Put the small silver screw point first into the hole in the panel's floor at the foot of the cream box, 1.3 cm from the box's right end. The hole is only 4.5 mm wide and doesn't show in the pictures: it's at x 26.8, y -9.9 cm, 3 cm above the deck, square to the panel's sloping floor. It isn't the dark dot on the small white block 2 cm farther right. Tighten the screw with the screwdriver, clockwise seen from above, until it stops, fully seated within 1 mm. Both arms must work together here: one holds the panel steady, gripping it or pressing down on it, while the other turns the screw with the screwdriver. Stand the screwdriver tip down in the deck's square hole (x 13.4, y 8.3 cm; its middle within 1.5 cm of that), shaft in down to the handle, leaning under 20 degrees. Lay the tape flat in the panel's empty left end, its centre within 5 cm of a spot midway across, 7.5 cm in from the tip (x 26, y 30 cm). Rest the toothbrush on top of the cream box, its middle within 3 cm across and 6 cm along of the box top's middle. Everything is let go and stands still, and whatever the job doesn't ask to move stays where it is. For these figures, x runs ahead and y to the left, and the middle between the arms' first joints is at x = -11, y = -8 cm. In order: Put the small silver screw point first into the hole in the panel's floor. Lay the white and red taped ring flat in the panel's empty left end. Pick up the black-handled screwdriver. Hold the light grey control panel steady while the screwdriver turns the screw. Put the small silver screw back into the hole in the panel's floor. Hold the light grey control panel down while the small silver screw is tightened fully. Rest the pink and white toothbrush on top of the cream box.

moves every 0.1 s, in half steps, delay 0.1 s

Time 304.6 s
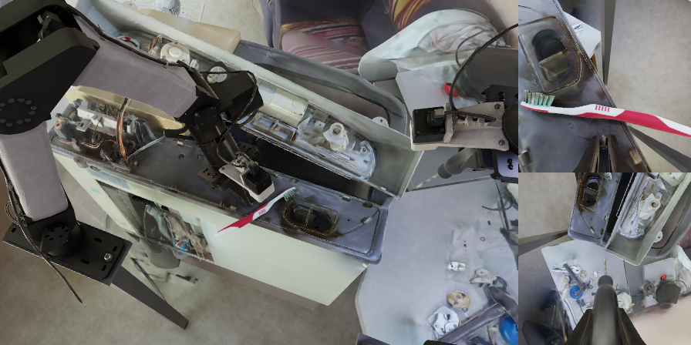C564 R565614309487597518505482598023 L496674319543577453426499432015

L497504505504500505494
L497504505505500505495
L497504505505500503494
L495504504
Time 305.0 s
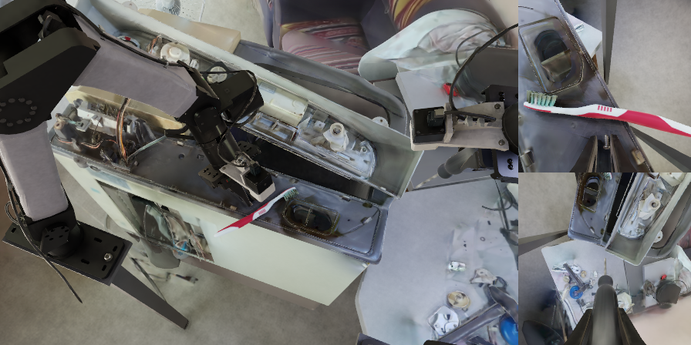C564 R565614309487597518505482598023 L496674319543577453426500432014

L495504504
L494504502
L494504502
L493504504
L494504502502498506518
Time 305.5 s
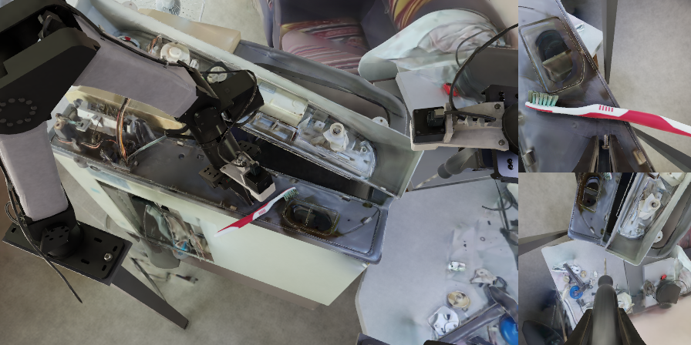C564 R565614309487597518505482598023 L497674319544577453426501432012

L494502502502500506518
L497504505503500503511
L500504508
L500504508
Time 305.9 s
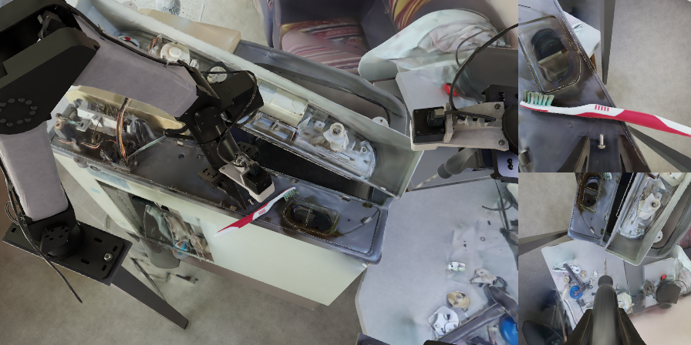C564 R565614309487597518505482598023 L496674319542577452426498432029

L500504508
L500504508
L500504506
L502504506
L500504506
L500504508
L500504508
L500504506
L500504506
L500504506
L500504506
L500504506
L500504506
L500504506
L500488508508494500500
L500474508512490497500
L500470508514476504500
L501466504512464507500
L508464498508456508500
L513460494506450507500
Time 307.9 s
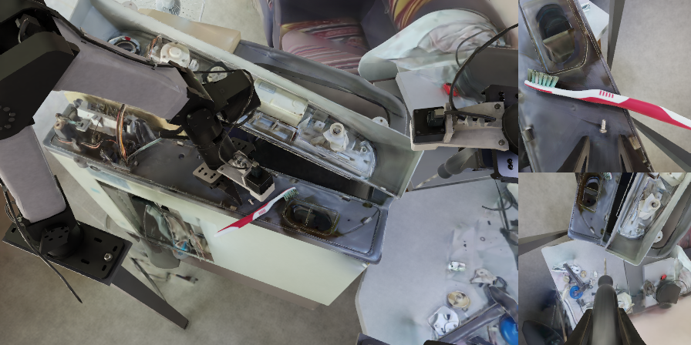C564 R565614309487597518505482598023 L493674321540585465435499424030

L519456495504448505500
L523454493503448503500
L525454493500446500500
L523456492499446498500
